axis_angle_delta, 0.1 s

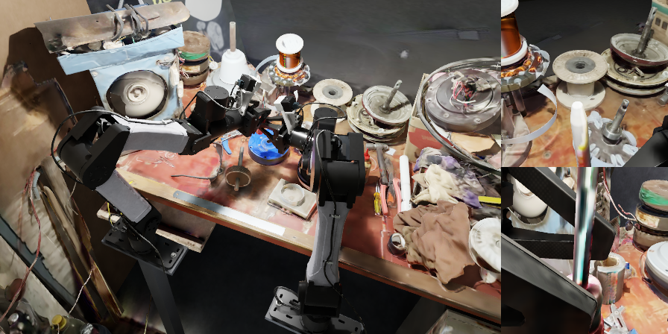R 387 74 166, 14 99 -8, 99 -15 -2, 21. L 386 84 220, 90 -37 -23, -38 -92 0, 41. Camera -400 -253 999, 58 27 -77, 43 -90 0

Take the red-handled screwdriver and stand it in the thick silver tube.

right position: 0.0 0.0 0.0; rotation: 0.01 -0.99 -0.11 0.3; gripper: 0.0
left position: 0.7 -0.2 1.8; rotation: -0.38 -0.90 0.23 2.2; gripper: 4.2
